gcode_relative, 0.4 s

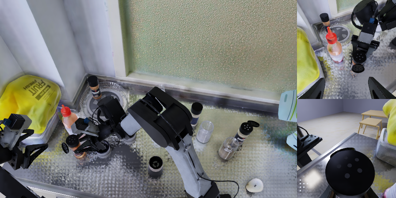R 232 173 63, -33 91 -25, 94 34 -2, 38. L 205 257 181, 58 -61 -54, -72 -69 0, 71. Camera -139 -46 805, 60 -6 -80, -10 -100 0

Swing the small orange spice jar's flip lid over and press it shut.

T1 G91 G1 X-0.1 Y-0.2 Z31.4 A-0.1 B0.1 C0.0 S0.0
T2 G91 G1 X0.0 Y0.0 Z0.0 A0.0 B0.0 C0.0 S70.6
